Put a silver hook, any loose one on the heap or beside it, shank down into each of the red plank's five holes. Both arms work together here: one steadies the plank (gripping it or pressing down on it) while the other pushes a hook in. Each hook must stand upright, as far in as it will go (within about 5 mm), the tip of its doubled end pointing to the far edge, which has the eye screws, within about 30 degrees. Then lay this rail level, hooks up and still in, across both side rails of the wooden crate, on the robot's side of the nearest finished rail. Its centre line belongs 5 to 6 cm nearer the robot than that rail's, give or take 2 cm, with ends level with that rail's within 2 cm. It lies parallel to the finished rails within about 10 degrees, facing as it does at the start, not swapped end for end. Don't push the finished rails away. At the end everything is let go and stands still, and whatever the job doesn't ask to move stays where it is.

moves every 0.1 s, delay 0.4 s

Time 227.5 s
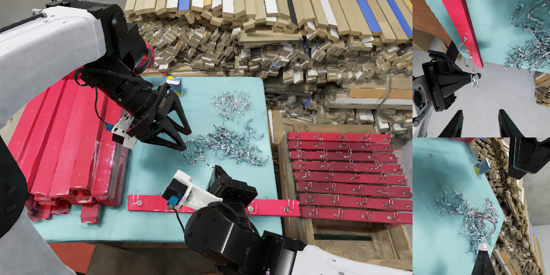C561 R504615300486536592549422538001 L489602307567567468516529594042

R499490500503502507500 L503500494495498498500
R500493500502501505500 L502499496496499499500
R500495500501501503500 L501499497
R500498500
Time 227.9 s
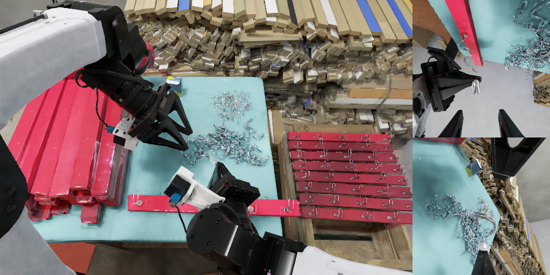C561 R505614301488532594554423534001 L490602306568565468515531594042

hold
hold
hold
hold
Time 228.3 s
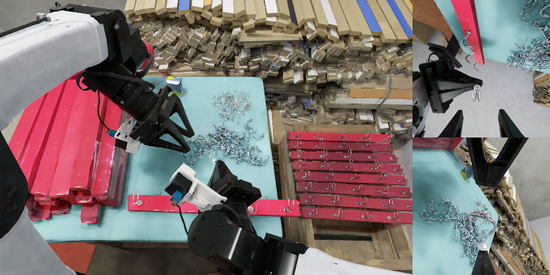C561 R505612301488530595558425531001 L490602306570564467514533593042

hold
hold
hold
hold
